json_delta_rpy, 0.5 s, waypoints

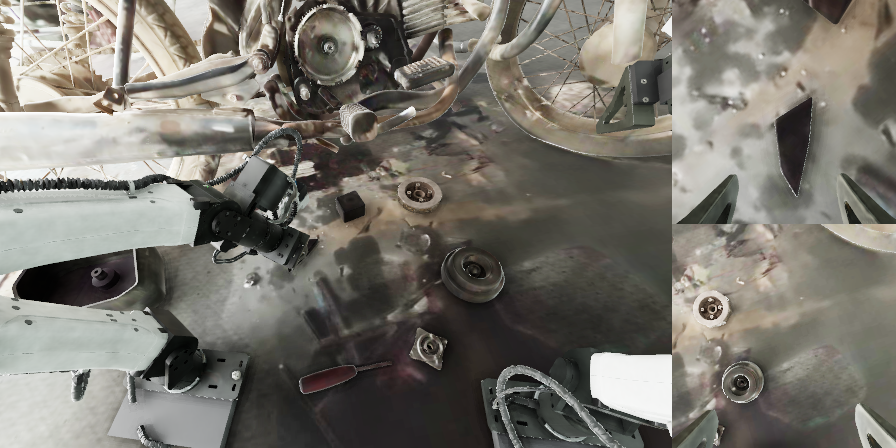R 275 -334 322, 48 1 -88, 0 -100 -1, 94. L 238 158 59, 40 -17 -90, -40 -91 -1, 70. Camera -76 0 550, 60 11 -79, 11 -99 -5

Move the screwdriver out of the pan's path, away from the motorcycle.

{"left": {"position": {"x": 10.5, "y": -7.3, "z": 10.9}, "rotation": {"roll": -1.1, "pitch": -1.7, "yaw": -1.3}}}
